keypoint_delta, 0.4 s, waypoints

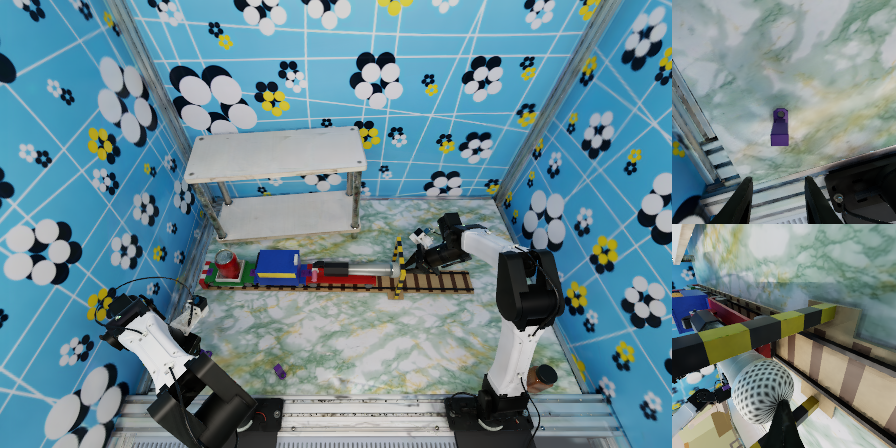R 202 817 491, -76 65 1, 65 76 -2, 0. L -375 785 242, 4 99 13, 94 1 -33, 39. Camera 894, -1 77 64, 100 1 0

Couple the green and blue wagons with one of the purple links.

R500500499497497502503504502 L492521509495500502504500499
